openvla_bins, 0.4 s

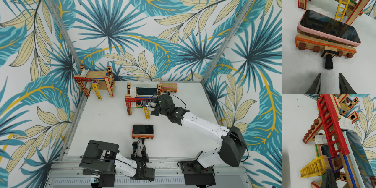R 49 69 811, -59 -17 79, 28 -96 0, 0. L 7 358 811, 18 -40 90, 94 -20 -28, 31. Camera 896, 2 -62 -78

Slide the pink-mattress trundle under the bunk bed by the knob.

116 129 130 128 127 127 0 128 128 128 128 128 128 81
